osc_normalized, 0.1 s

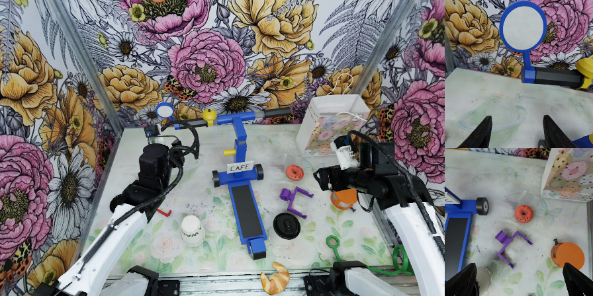R 275 -282 263, 66 12 -74, 18 -98 -1, 94. L 375 231 301, 97 0 -26, 6 -98 21, 57. Camera -109 72 860, 64 -2 -77, -3 -100 0

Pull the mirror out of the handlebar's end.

[0.000, 0.000, 0.000, 0.000, 0.000, 0.000, -1.00, 0.036, -0.018, 0.020, -0.029, -0.060, 0.037, -0.08]
